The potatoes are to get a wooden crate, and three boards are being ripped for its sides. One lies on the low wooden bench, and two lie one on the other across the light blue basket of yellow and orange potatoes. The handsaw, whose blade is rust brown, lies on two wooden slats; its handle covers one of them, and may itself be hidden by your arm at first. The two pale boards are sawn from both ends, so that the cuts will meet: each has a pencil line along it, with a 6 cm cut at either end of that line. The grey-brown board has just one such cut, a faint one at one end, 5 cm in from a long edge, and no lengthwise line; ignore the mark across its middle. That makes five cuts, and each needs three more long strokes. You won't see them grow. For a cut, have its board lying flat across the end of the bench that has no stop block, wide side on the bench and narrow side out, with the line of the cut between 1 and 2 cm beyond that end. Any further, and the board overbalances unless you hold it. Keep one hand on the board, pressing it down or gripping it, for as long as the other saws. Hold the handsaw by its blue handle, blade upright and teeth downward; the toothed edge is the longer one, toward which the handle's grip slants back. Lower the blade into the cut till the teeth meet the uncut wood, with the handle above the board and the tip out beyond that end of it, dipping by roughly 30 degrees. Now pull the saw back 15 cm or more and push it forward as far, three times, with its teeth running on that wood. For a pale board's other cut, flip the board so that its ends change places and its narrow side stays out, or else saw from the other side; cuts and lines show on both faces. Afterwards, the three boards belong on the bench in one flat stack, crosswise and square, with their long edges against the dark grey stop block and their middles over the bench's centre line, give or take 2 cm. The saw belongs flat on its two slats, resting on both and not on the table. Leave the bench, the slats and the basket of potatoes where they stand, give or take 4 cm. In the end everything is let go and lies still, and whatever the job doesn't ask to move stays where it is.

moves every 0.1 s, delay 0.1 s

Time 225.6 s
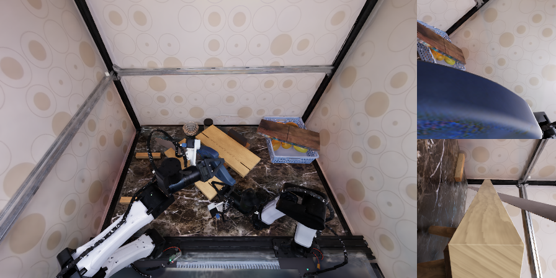C550 R501689341422500562499400500019 L509631334587504550533420449028

hold
L498495501
L497491502500501501490
L495484504
L494477506499501502490
L495468506501500502490
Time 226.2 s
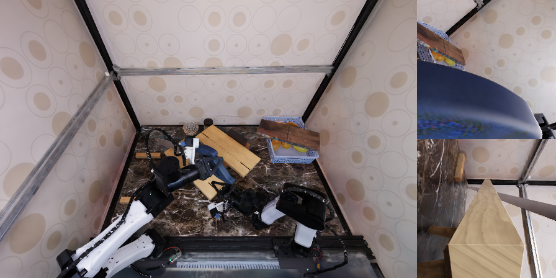C550 R501689341422500562499400500019 L508628336586504550533419451028

L496463504
L497467502503500501490
L498472500504501501490
L502483498503503501490
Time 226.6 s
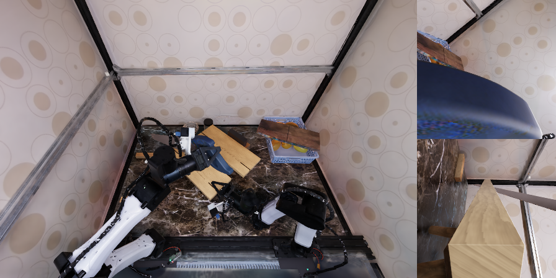C550 R501689341422500562499400500019 L505618339584503554534420451028

L505489496503505501490
L506491494503505501490
L506490493504505501490
L506489492504506500490
